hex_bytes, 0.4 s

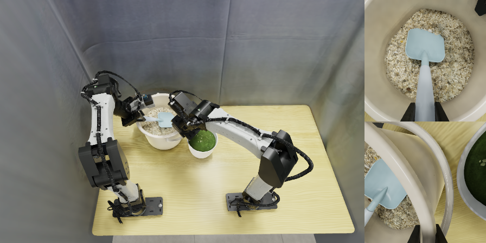R -22 768 415, -31 91 27, 67 41 -61, 15. L -174 741 459, 51 83 21, 27 7 -96, 21. Camera 941, -1 86 51, 100 1 0

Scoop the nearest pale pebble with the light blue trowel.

800800800800800800E248058047FC7FC8037F1FFF
